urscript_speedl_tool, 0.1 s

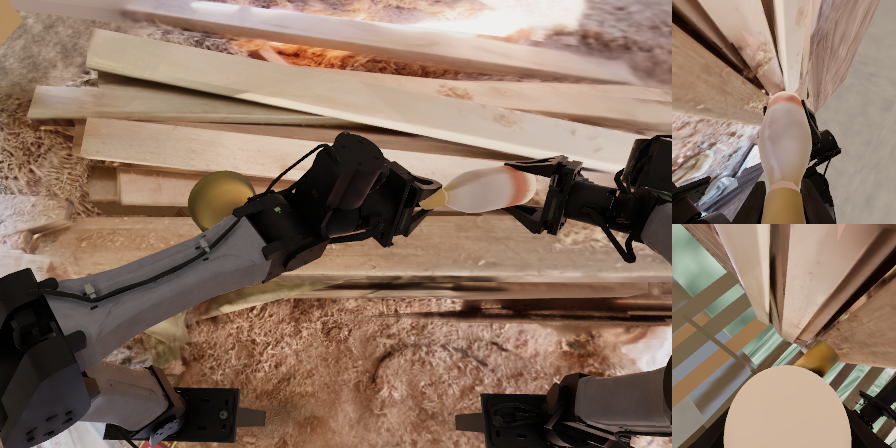R 240 622 342, -82 32 48, -10 74 -67, 62. L 101 550 290, 80 48 37, 24 -81 53, 27. Camera 763, -5 91 41, 100 5 0

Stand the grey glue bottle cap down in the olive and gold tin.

speedl(in_tool([0.000, 0.000, 0.000, 0.00, 0.00, 0.00]), a=5) # right
rq_move(194) # right
speedl(in_tool([0.000, 0.000, 0.000, 0.00, 0.00, 0.00]), a=5) # left
rq_move(189) # left
